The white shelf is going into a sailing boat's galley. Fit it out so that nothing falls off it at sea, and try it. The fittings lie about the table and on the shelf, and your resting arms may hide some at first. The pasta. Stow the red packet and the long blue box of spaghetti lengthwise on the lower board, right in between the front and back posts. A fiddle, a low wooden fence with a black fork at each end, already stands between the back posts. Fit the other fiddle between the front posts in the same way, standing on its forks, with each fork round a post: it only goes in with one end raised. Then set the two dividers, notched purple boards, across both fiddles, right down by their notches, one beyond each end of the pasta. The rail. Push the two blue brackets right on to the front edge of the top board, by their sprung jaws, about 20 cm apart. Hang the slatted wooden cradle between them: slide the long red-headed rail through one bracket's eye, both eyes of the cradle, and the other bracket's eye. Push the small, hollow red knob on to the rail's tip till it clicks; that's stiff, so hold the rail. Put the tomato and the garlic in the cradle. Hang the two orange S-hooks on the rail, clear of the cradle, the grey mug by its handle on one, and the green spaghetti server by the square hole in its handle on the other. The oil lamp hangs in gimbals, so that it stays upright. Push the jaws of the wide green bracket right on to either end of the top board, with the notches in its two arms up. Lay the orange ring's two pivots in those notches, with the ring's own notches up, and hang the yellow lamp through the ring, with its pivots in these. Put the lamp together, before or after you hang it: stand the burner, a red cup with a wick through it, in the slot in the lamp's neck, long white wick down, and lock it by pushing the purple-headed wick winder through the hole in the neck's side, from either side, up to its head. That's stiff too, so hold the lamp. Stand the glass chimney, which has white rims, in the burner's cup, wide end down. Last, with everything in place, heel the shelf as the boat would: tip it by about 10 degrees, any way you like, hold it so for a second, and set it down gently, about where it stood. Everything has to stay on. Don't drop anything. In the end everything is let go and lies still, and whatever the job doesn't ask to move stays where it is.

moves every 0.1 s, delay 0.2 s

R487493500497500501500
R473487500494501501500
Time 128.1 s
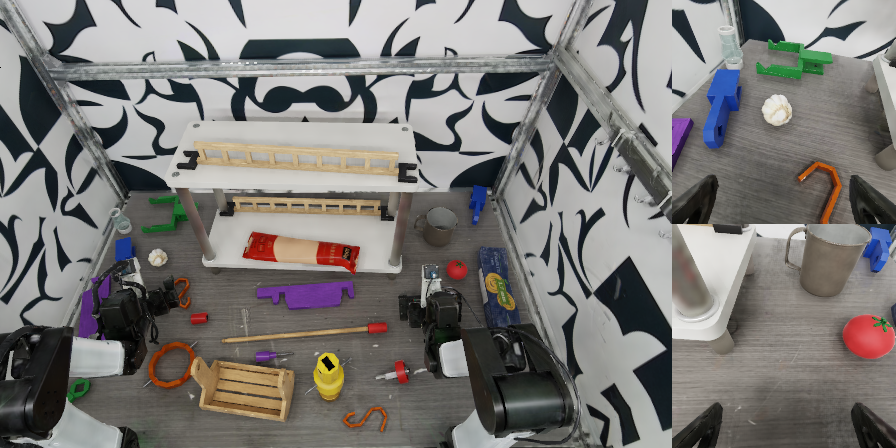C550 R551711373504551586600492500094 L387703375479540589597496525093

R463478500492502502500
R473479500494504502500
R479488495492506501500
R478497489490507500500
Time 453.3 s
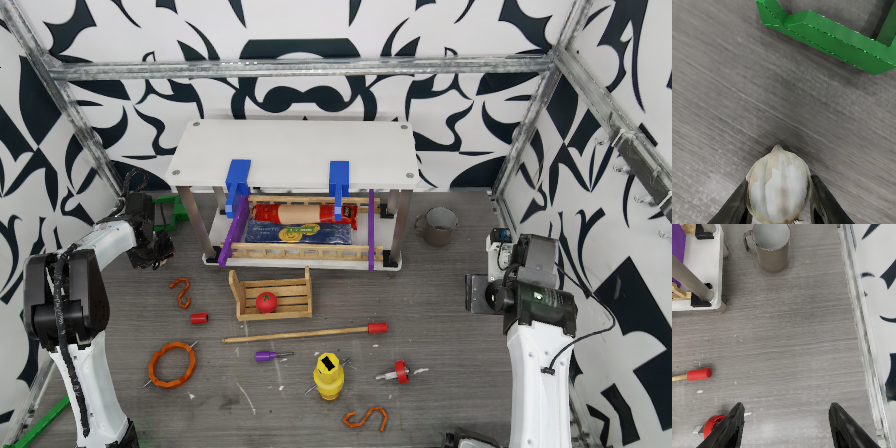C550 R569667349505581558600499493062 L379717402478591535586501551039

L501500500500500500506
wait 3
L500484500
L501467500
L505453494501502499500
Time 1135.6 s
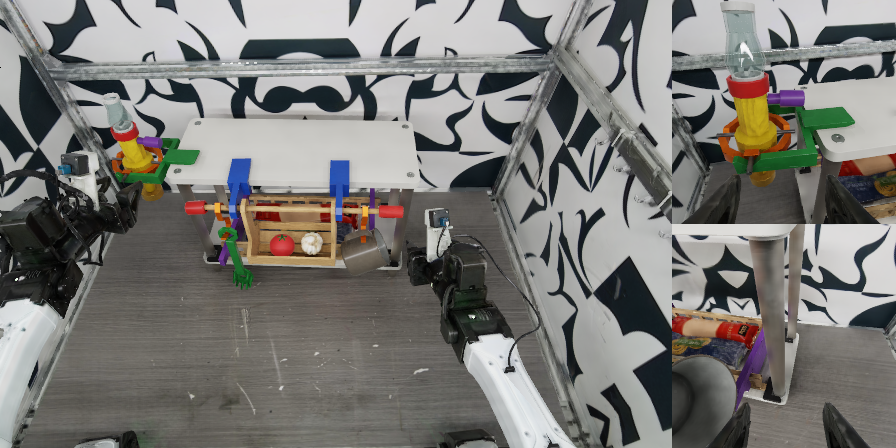C550 R539659375484532593598499518053 L402630383517513598598505482060

R496480512514501502500 L512519499502502500500
R501479506511502502500 L515519502503502499500
R502483504509502501500 L518528502502502498500
R502488503507502501500 L513522503
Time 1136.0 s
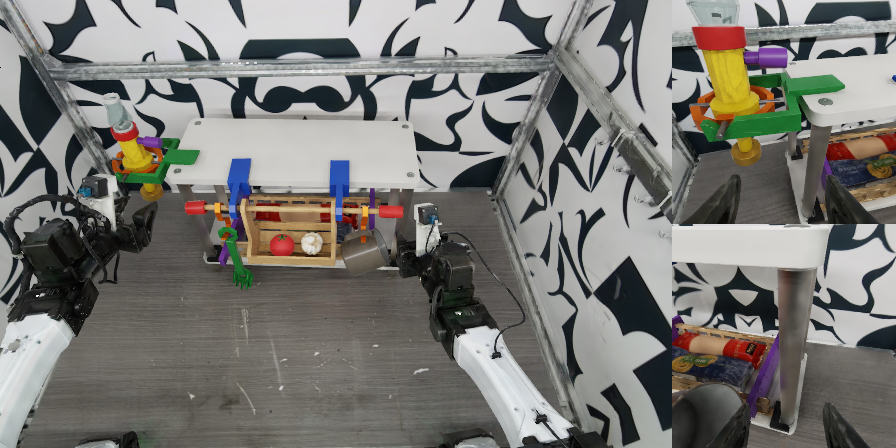C550 R535657379481523596598499520053 L406641381520515597598505479060

R502490502505502501500 L511514507501500498495
R502492502504502501500 L511508511501500498495
R502493502504502500500 L512512513
R502493502504502500500 L511516512498500498500
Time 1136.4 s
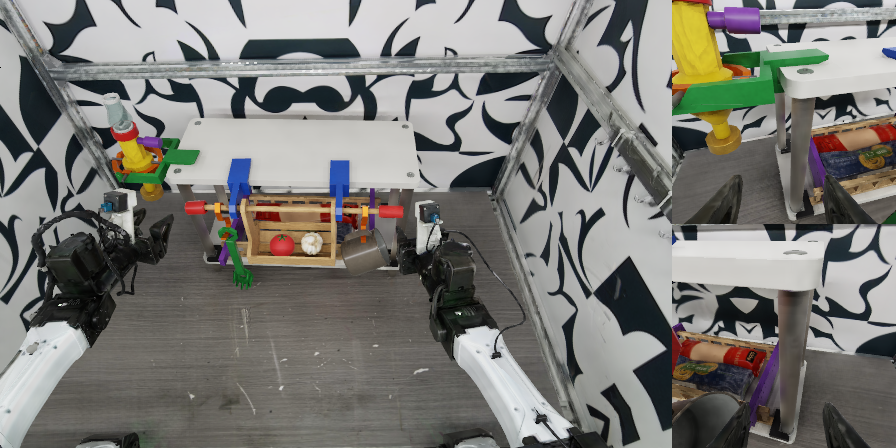C550 R536656379481520596598499519053 L411647381523514596597504476056

R502493502504502500500 L508515510
R502493502504502501500 L506512508498499499500
R502493502504501501500 L506510508
R501494501503501501500 L506511507498499499500
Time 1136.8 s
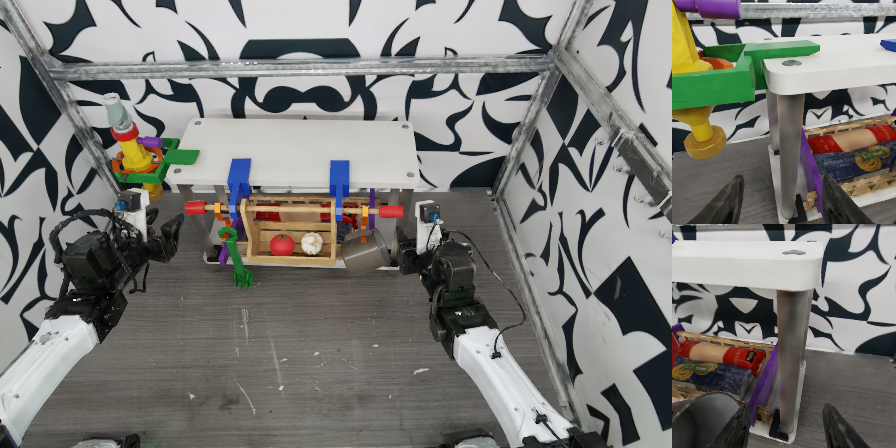C550 R536656379482520596598498519053 L414650384524516596597503476056

R501496501 L506511508
R501496501 L505512507498500499500
R501496501 L504510506
R501496501 L502508505
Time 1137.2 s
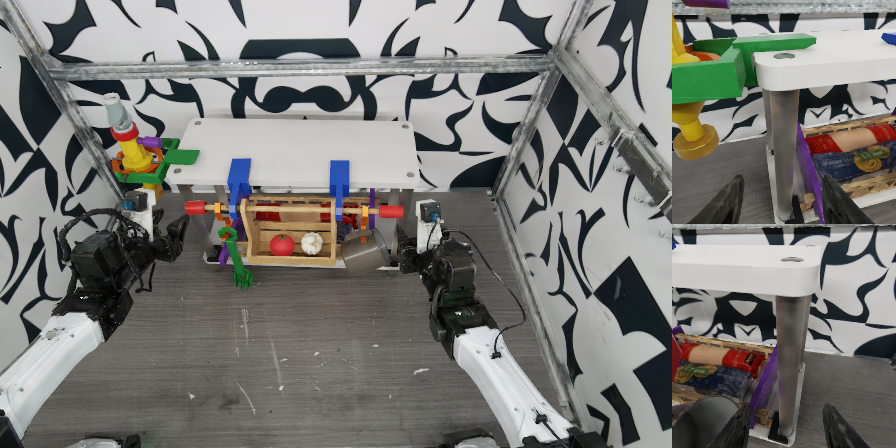C550 R536655379482519596598498519053 L416652385524516596597502476056

R501496501 L502507504
R501496501 L502506503
R501497501 L502507503
R501498501 L502507503
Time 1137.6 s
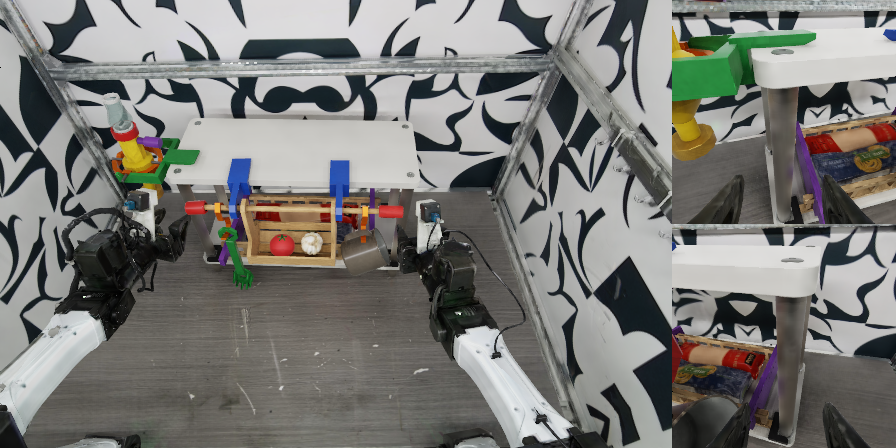C550 R536655379482519597598498519053 L416652385524516596597502475056

L502507503
L502507503
L502507503
L501506503
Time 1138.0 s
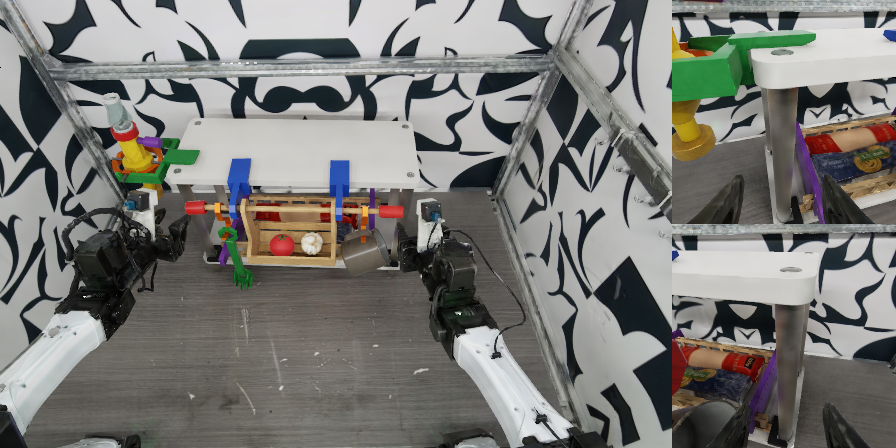C550 R536654380482517597598498518053 L416652386524516596597502475056

L500505502
hold
hold
hold
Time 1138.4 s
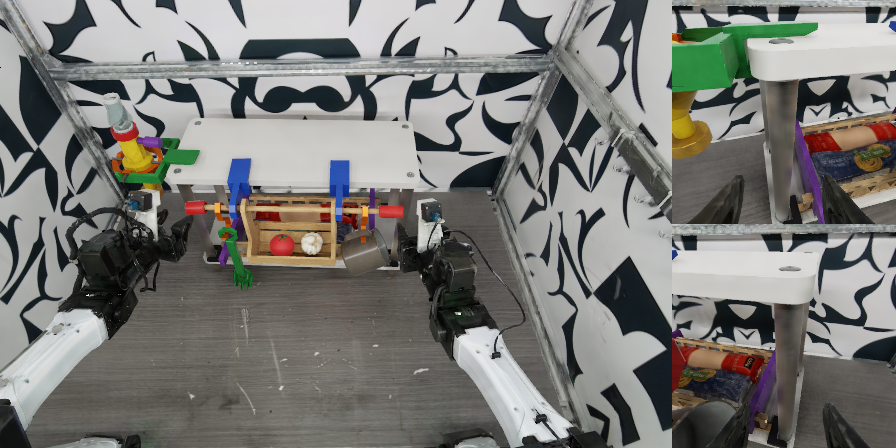C550 R536654380483517597598498518053 L417654386524518595597501475056

L507495488500498499494
L514489477501496499494
L515485472502496499488
L513479468503494498488
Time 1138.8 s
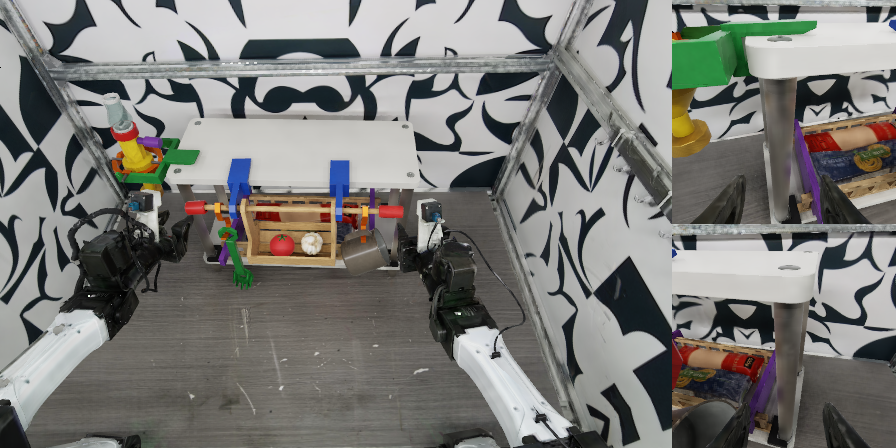C550 R536654380483517597598499518053 L419654384524518595597501476050

L511481469502491498488
L512489472500492499494
L513491474499491500488
L513492475500489500488
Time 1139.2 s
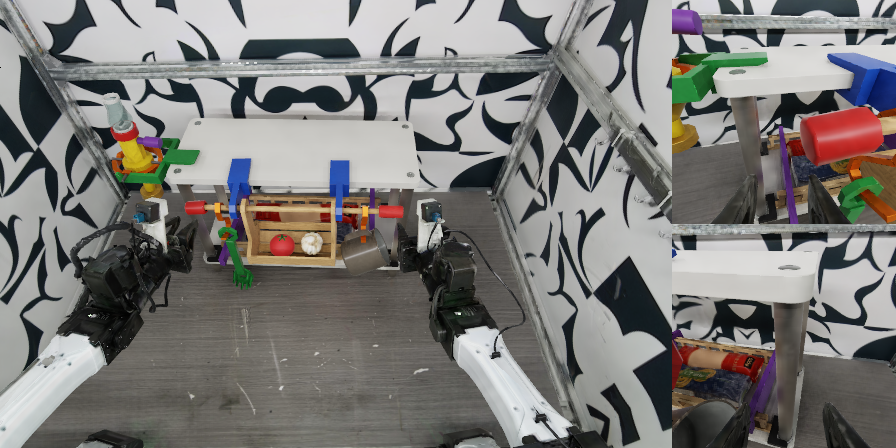C550 R536654380483517597598499518053 L428646374523511597597500477035

L511494479499489501490
L513491482501488501488
L513489486502487501488
L516486488504487500491
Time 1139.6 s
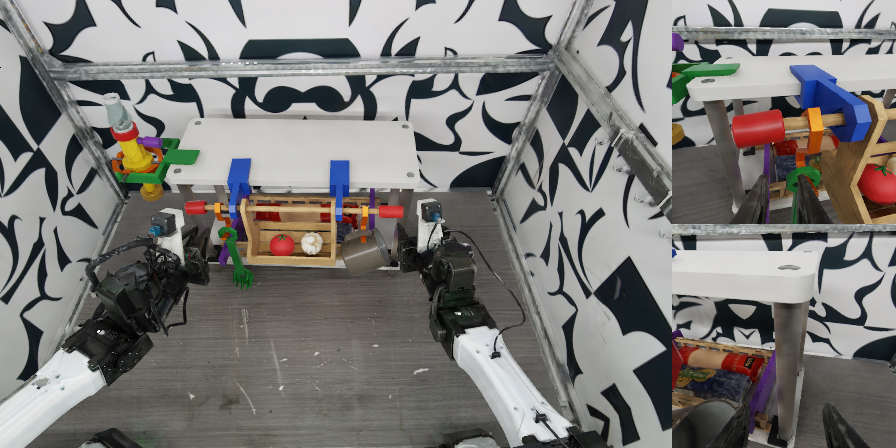C550 R536654380483517597598499518053 L437643366519509598598500481017

L515483495505488499494
L509479500506488498495
L505477502506490497500
L505477501506492497500
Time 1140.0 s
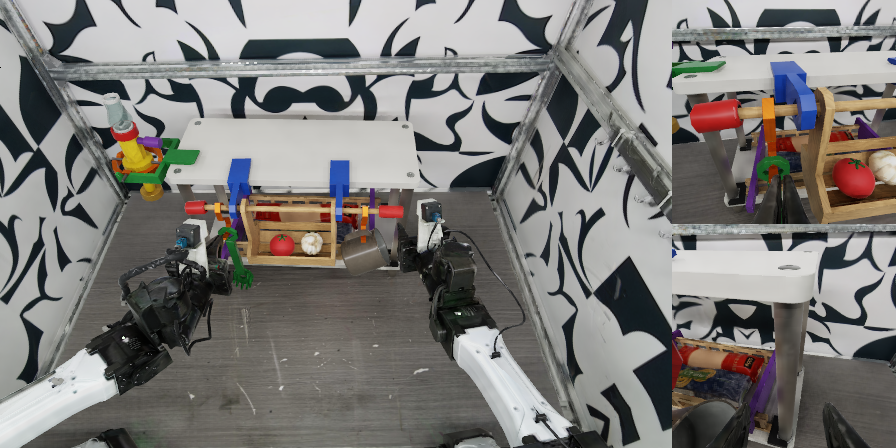C550 R536654380483517597598499518053 L446643363512508599599503488000

L504480501505493498500
L504482501504495499500
L504485501504496500500
L505485501504496500500
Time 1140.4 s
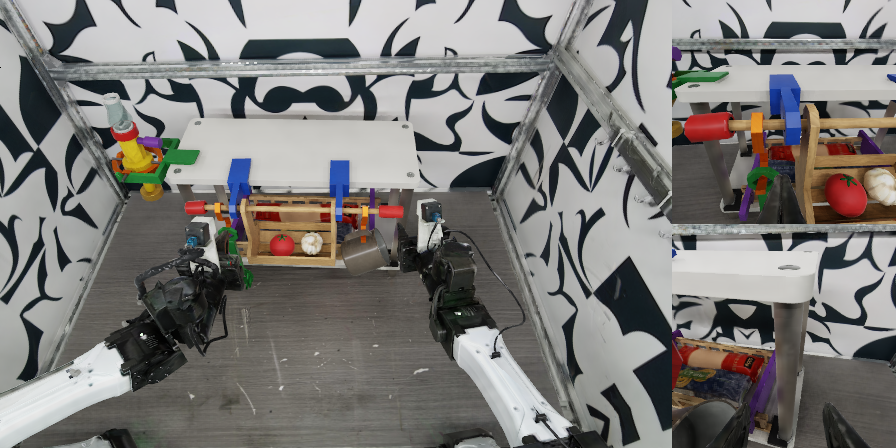C550 R536654380483517597598499518053 L449640363507504600600500493000

L506486501503497500500
L506486501503497501500
L502487501502498501500
L500488501
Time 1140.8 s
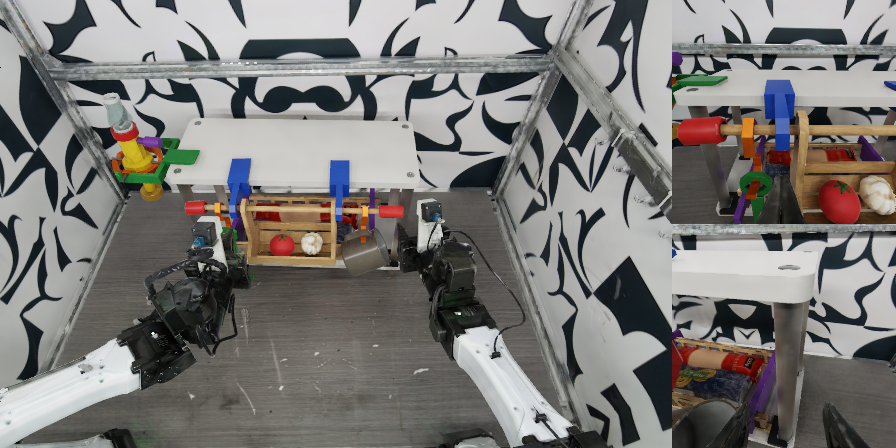C550 R536654380483517597598499518053 L451639363504502600600500496000

L499490501
L500490501
L500491501
L500491501
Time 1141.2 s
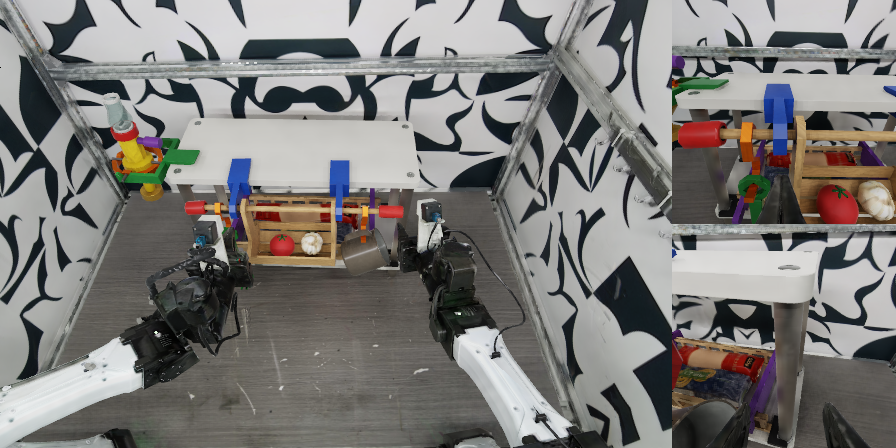C550 R536654380483517597598499518053 L451638363503501600600499497000

L500492501
L500492501
L500494500
L500497500
L500497500
L500497500
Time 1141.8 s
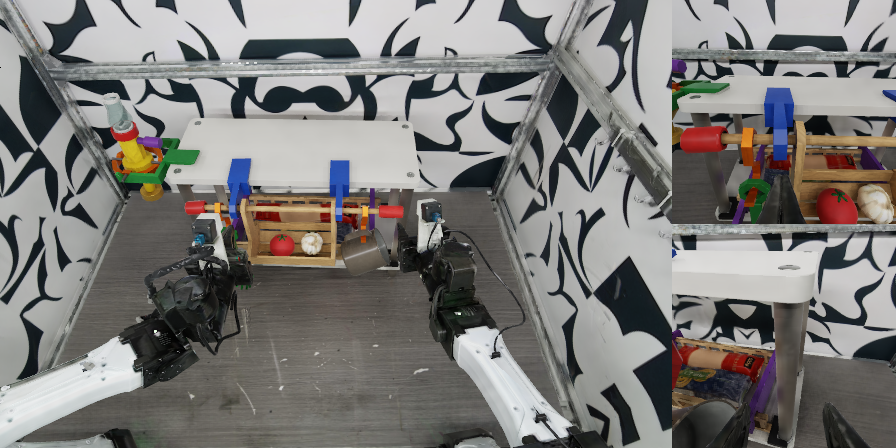C550 R536654380483517597598499518053 L451637363503500600600499497000

L500497500
L500497500
L500497500
L500497500
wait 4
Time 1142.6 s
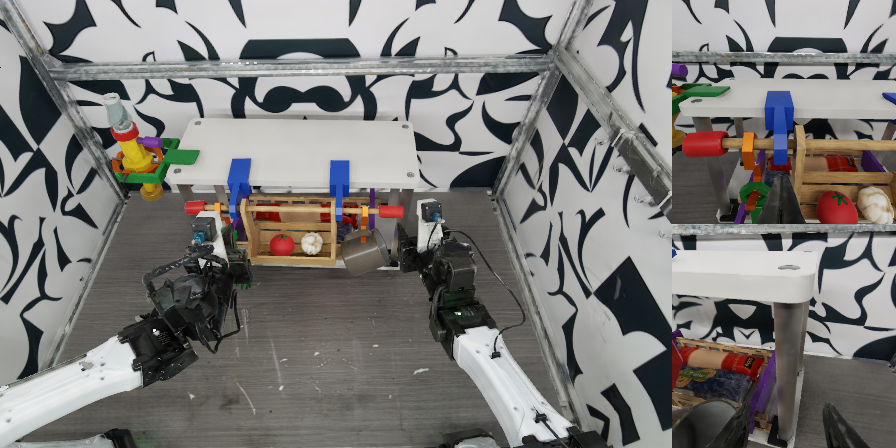C550 R536654380483517597598499518053 L451636363503500600600500497000

hold
hold
hold
hold
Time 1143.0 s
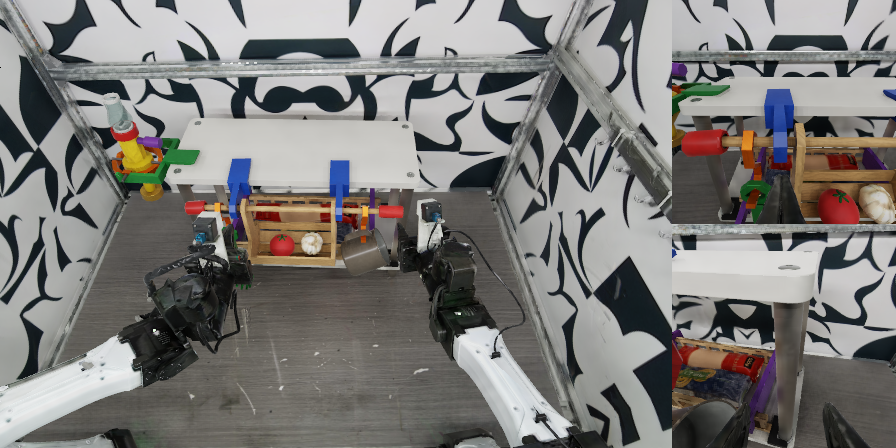C550 R536654380483517597598499518053 L451637363503500600600501497000

hold
L500499505
L500499511
L500500515
L501503516
L502504512
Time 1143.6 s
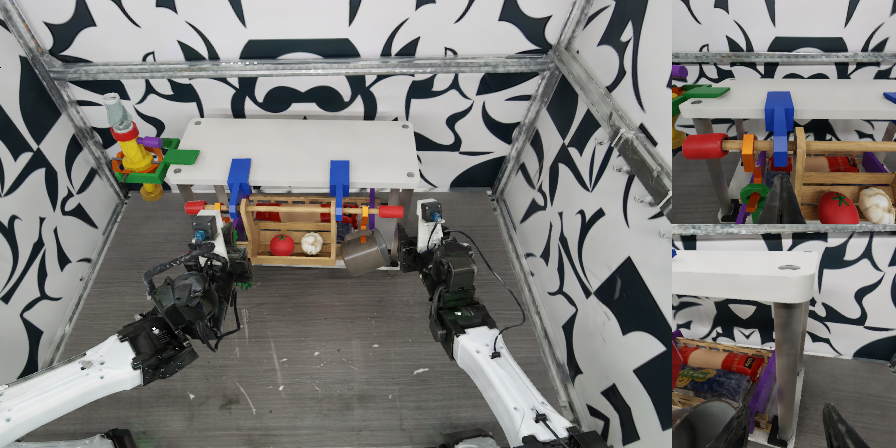C550 R536654380483517597598499518053 L451635365502500600600501498000

L503502510
L502500509
L502500510
L502500510
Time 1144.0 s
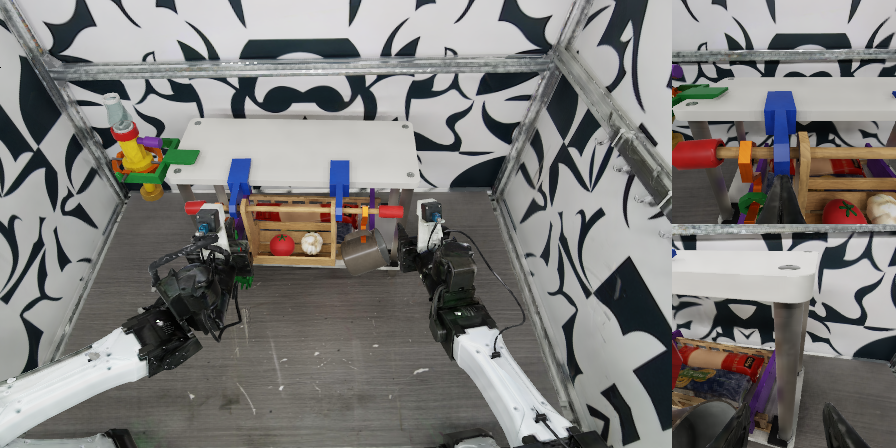C550 R536654380483517597598499518053 L451636368502501600600502498000

L502500510
L502500510
L501499508
L501500507
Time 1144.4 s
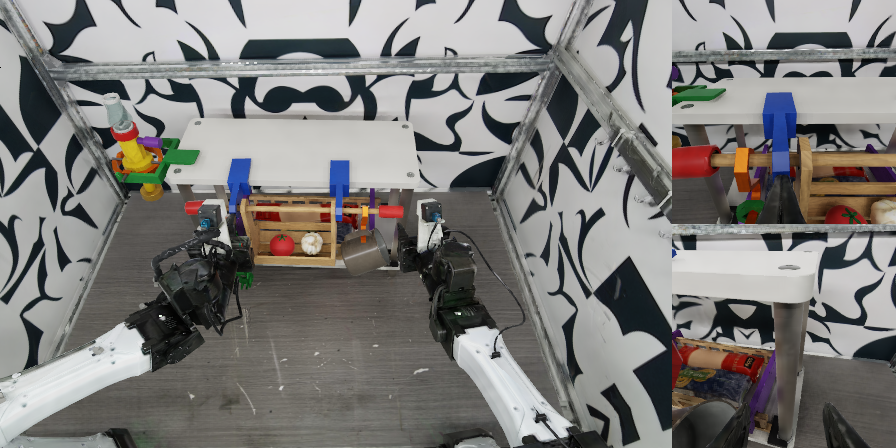C550 R536654380483517597598499518053 L451636370502501600600502498000

L501500506
L501501506
L501501506
L501501506
L501501506
L501501506
L501501506
L502501506
L502501505
L502501505
L502501505
L502501505
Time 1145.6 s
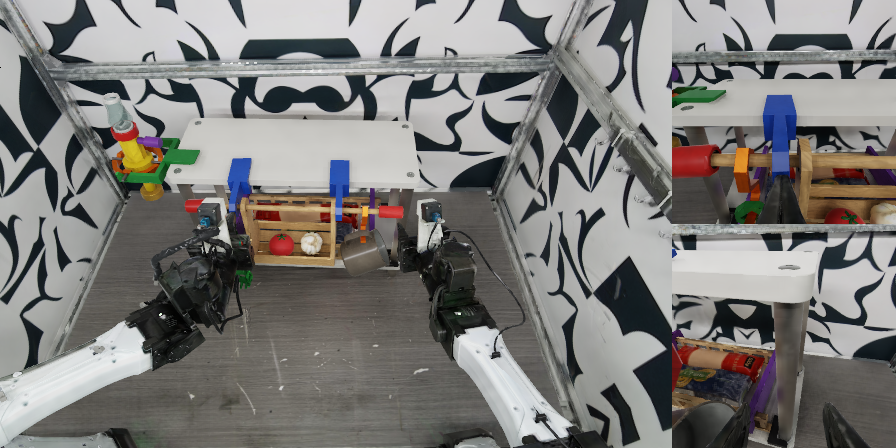C550 R536654380483517597598499518053 L451636370502501600600502498000

L502501505
L502501505
L502501505
L501501505
L502501505
L502501505
L502501505
L501501495
L501501484
L500502474501500500500
L497502465
L480506471501501500514
L463510481500501500514
L458515490499501500510
L461520496498504502515
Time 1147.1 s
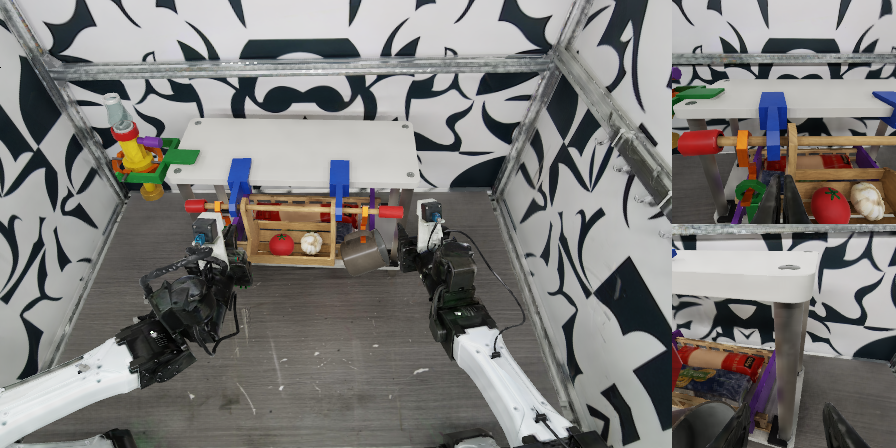C550 R536654380483517597598499518053 L448636361505499600600500495014

L467526501497507503515
L471531503496508504508
L475531508495510504515
L480531511495512504515
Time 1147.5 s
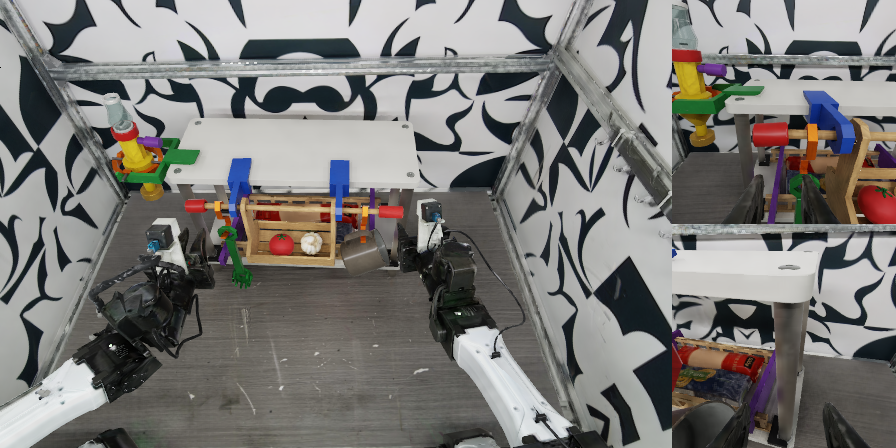C550 R536654380483517597598499518053 L431639362503498600600500497028

L482530513495512503508
L488530518494513503513
L493527523494513502512
L496524525494513502506
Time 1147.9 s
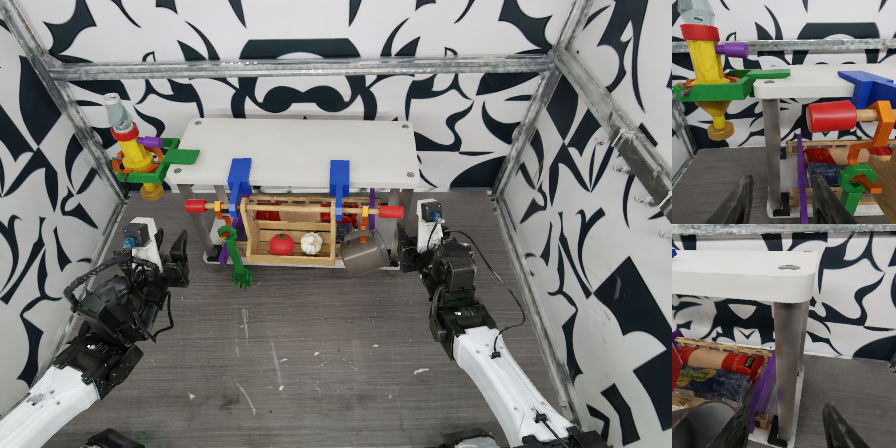C550 R536654380483517597598499518053 L420646368507503600600503493049

L502513516497511501500
L505497513500510500500
L507488514502508499500
L503489516501506499500
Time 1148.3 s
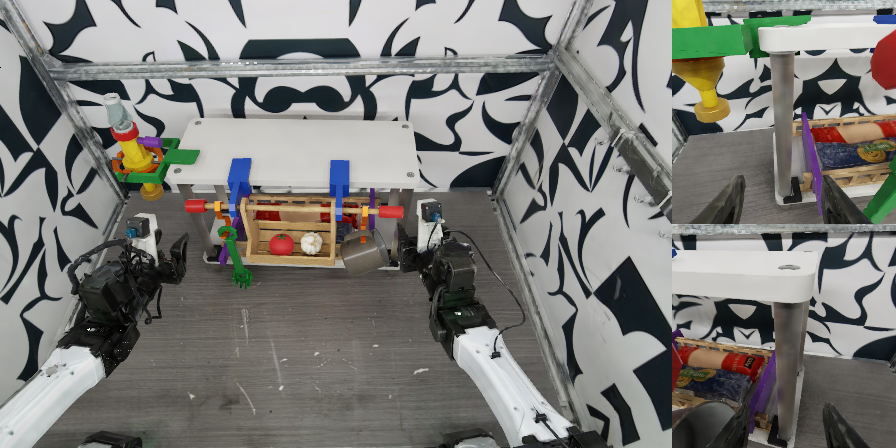C550 R536654380483517597598499518053 L417656375515514598599503484055

L501495514499505500500
L502497510499504500500
L502497508499504500500
L502499507498503500500
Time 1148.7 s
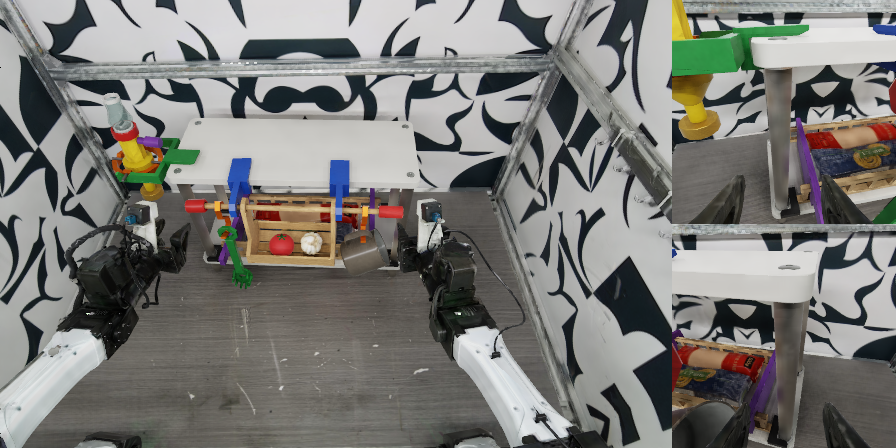C550 R536654380483517597598499518053 L416654381520514597598502480055

L501501507498502500500
L501501507498502500500
L501502506
L500500503
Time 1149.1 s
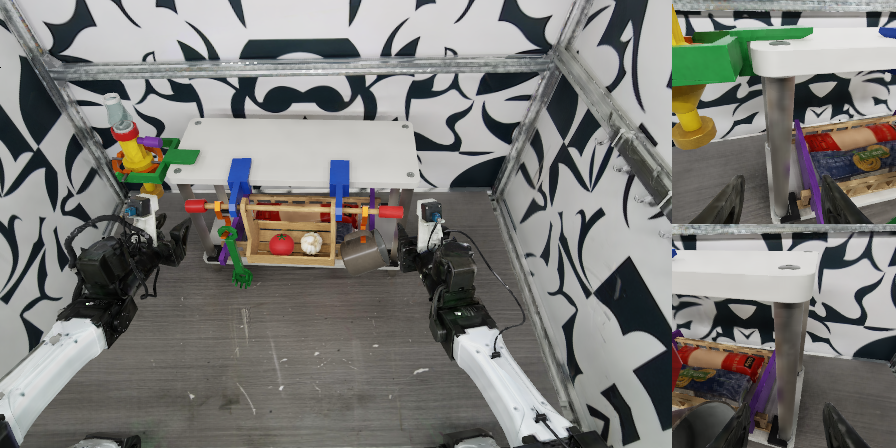C550 R536654380483517597598499518053 L417654384522516596597501477055

hold
L501498499
L501497499
L501497499
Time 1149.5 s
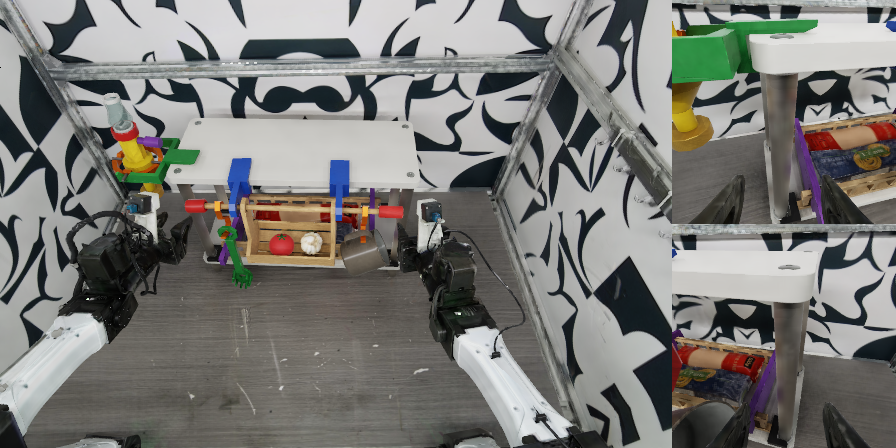C550 R536654380483517597598499518053 L417655385523517596597501477055

L500497499
L501497499
L500497499
L500497499
L501498499
L501497499
L501497499
L501498500
R499501507 L502499507
R497502515 L504500514
R496502522 L505500519
R496494525 L506498521
R497483518505500501500 L504493513503500500500
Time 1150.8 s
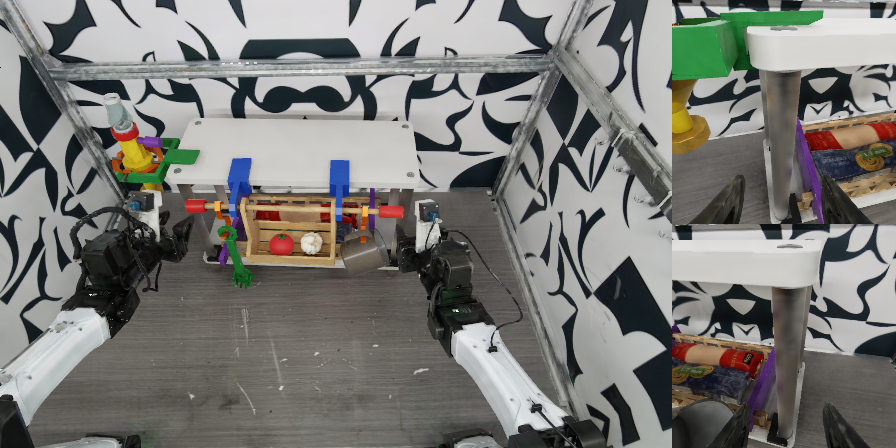C550 R536660383483522596598499518053 L417657389523520595597500476055

R497478517507500502500 L504491512504500500500
R497479516506500502500 L505491511504500500500
R497483518505500502500 L506492513504500500500
R498485513504500501500 L505494509504500500500
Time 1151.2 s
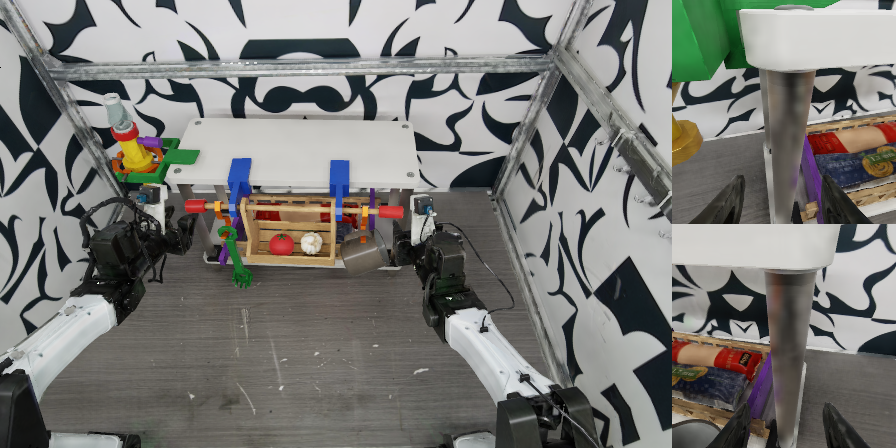C550 R535660388483522596598499518053 L417657393523520595597500476055

R498485511505500501500 L506493507504500500500
R498485510505500502500 L506492507504500500500
R497485512505500502500 L506492508504500500500
R497485513504500502500 L506493509504499500500
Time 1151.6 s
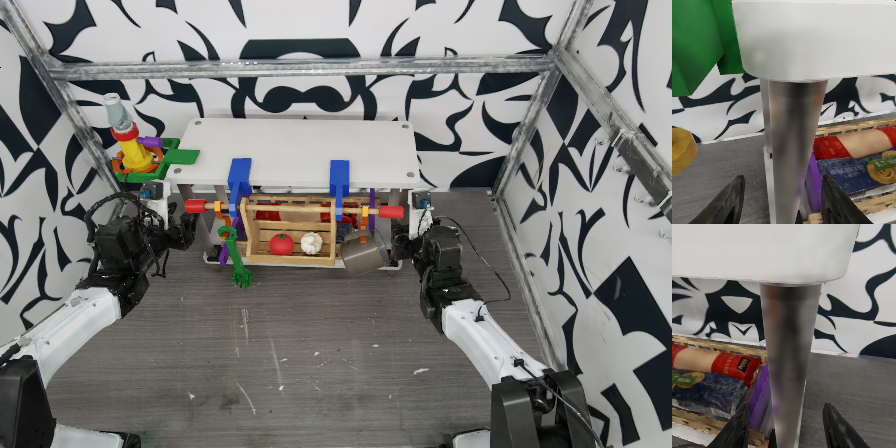C550 R534660391483522596598499518053 L418658396523520595597500476055

R497485513504500502500 L506493508503499500500
R498484511504501502500 L506493506503499500500
R499485507504501502500 L504492504503499500500
R500485505504501502500 L503493502503499500500
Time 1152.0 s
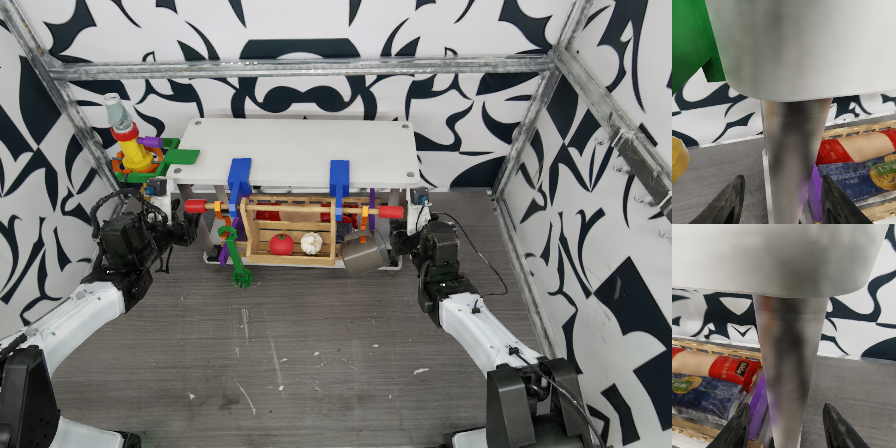C550 R534661394483522596598499518053 L418658399523520595597500476055

R500485504504501502500 L503494501503499500500
R500485504504501501500 L503494501503499500500
R500485504504501501500 L503494501503499500500
R500485504504501501500 L503494501503499500500
R500485504504500501500 L503494501
R500485504504500501500 L503494500
R499487504504500501500 L503495500
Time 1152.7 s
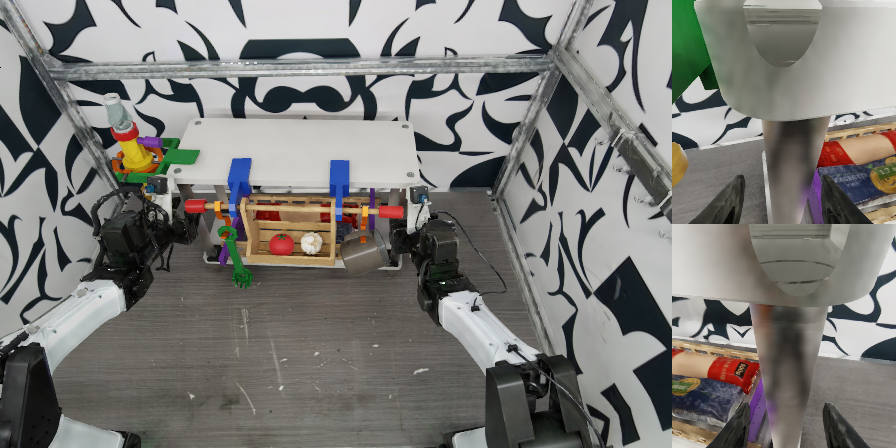C550 R534660394483522596598499518053 L419658399523520595597501476055

R499490503503500501500 L501497500
R499491503503500501500 L500498500
R500492503
R500492503
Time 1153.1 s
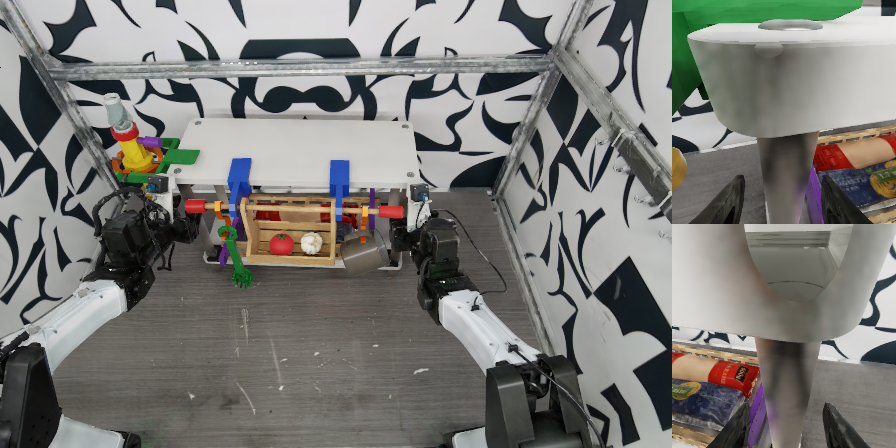C550 R534659394483521596598499518053 L419657399523518596597501476055

R500492503
R500493502
R500493502
R499492502
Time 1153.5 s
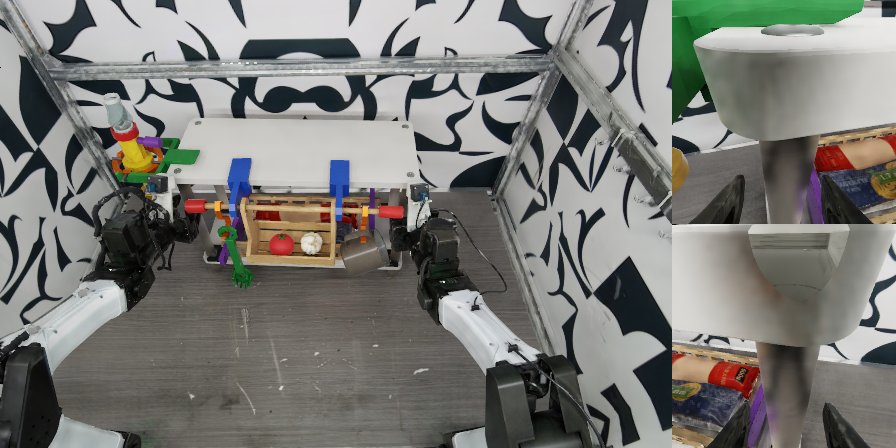C550 R534659394483520596598499518053 L419657399523517596597501477055

R499493502
R500493502
R500493502
R500493502
R500493502
R500493502
R500493502
R500494502
R500496502
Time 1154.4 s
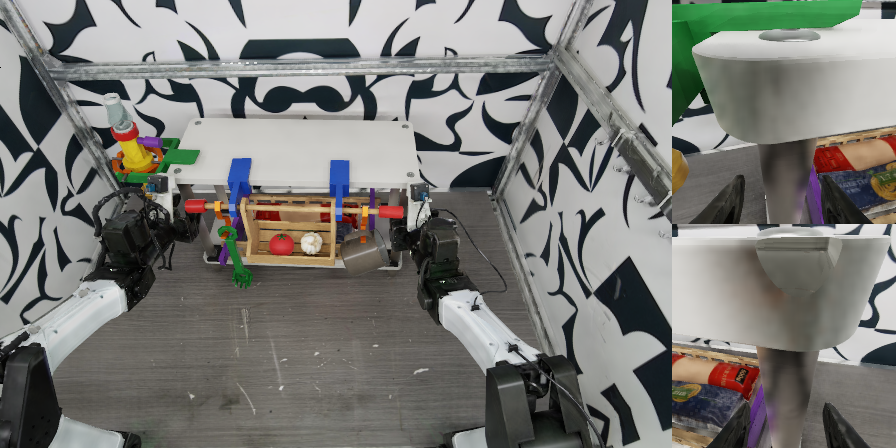C550 R534658394483519597598499518053 L419656399522517596597501477055

R500498501
hold
hold
hold
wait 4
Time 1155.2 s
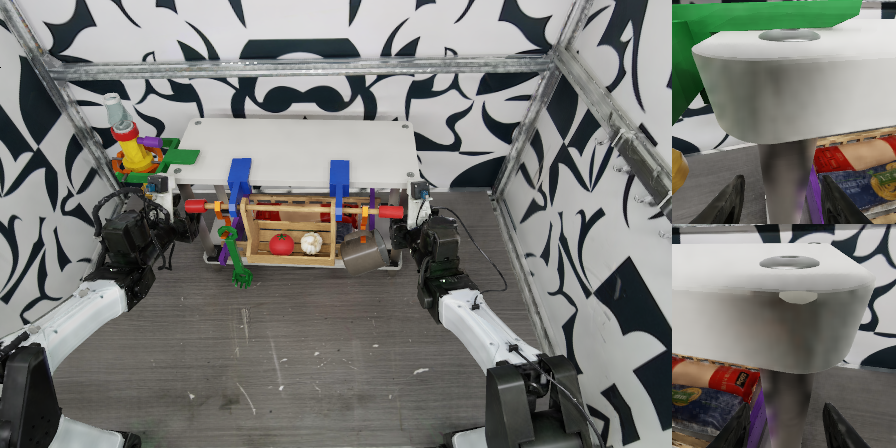C550 R534657395483518597598499518053 L419656399522517596597501477055

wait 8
R499500500500500500460 L501499500500500500460
R499501500500500500460 L500500500500500500460
R500501500500500500467 L500499500500500500465
R500501500500500500477 L497499500500499500478
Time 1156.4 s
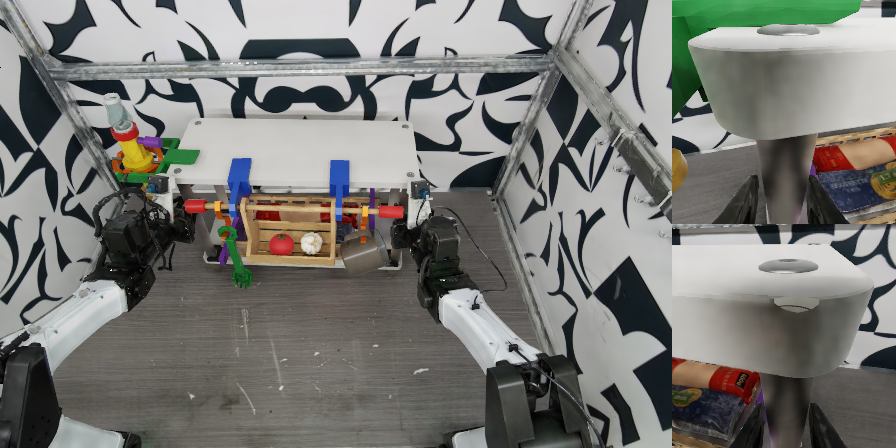C550 R534657395483518597598500517024 L420657399524517596597501476024

R500500500500500500477 L497499500500499500478
R500501500500500500477 L497499500500499500478
L497499500
L497499500
L497500500
L498500500
hold
R500501499 L499499499
L498499499
R500500496501500500490 L498499497502499500490
R500501494502500500490 L498500495
R500500491504500500490 L498499492504499500490
R500501488505500500490 L498500489504500500490
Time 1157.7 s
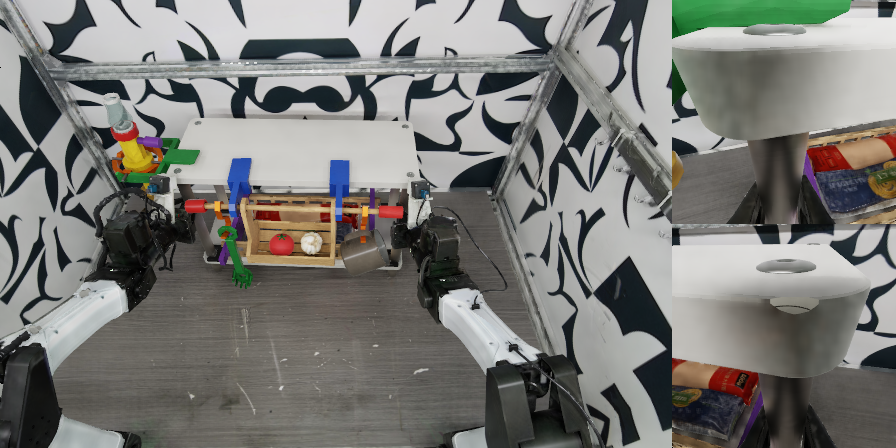C550 R534657395483518597598500517024 L420657399523517596597501476024

R500501485505500499490 L498500486505500500490
R500501483506500499490 L499500484505500500490
R499501482506500498490 L500500483505501500490
R499501482506500498490 L500500483505501500490
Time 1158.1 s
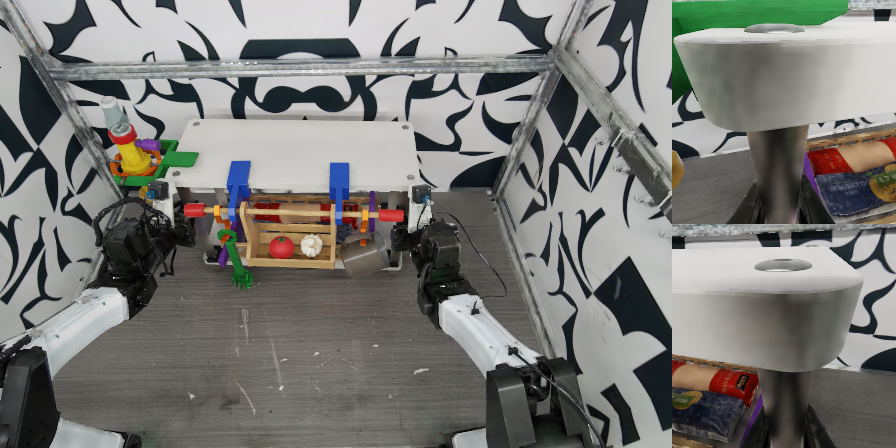C550 R534657393483513598598500517024 L420656396523511597597502477024

R500502482506500498490 L499501484505501500490
R500502481506501499490 L500501484505501500490
R500503481506501499490 L500502484505501500490
R500503482506501499490 L500502485505501500490
